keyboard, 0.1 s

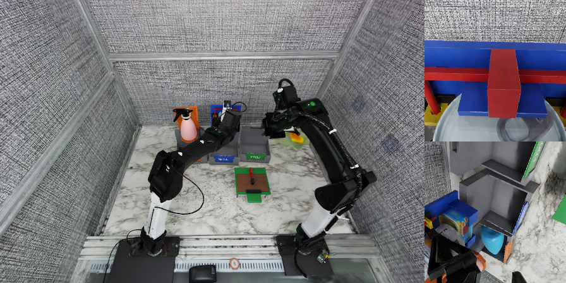R 212 537 528, -27 84 47, 11 51 -85, 25. L 59 592 662, 3 38 93, 100 1 -4, 82. Camera 856, -1 75 66, 100 2 0

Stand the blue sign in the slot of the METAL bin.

L> f1 x41
